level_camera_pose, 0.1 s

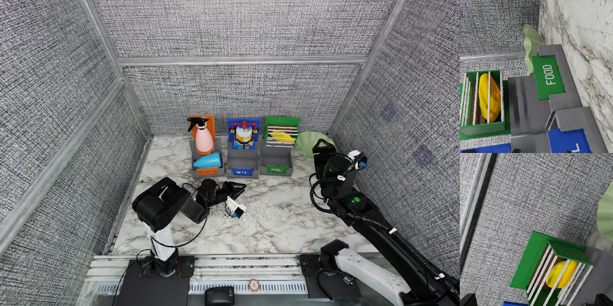R 330 520 465, 21 11 97, 36 92 -19, 79. L 46 746 445, 87 19 45, -19 98 -5, 28. Camera 856, -1 75 66, 100 2 0
R582630366521511597536592481079 L511686361587519545481598495028

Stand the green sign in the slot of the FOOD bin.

done
